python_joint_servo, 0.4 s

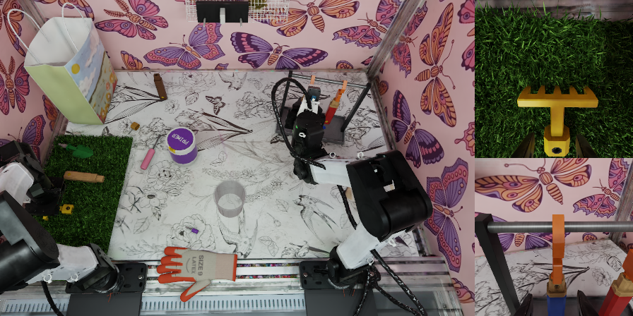R joints 20 99 39 51 32 3, 454 -243 179, 97 -23 -12, -23 -97 1, 36. L joints 35 83 46 -46 -13 -53, 186 475 58, 0 24 -97, 100 -2 0, 36. Camera -93 -21 849, 47 -2 -88, -2 -100 2
right.servo_j([0.342, 1.721, 0.682, 0.897, 0.562, 0.048])
right.gripper.move(0.036)
left.servo_j([0.606, 1.448, 0.804, -0.797, -0.220, -0.917])
left.gripper.move(0.036)

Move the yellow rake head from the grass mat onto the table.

right.gripper.move(0.037)
left.servo_j([0.622, 1.490, 0.761, -0.688, -0.206, -0.893])
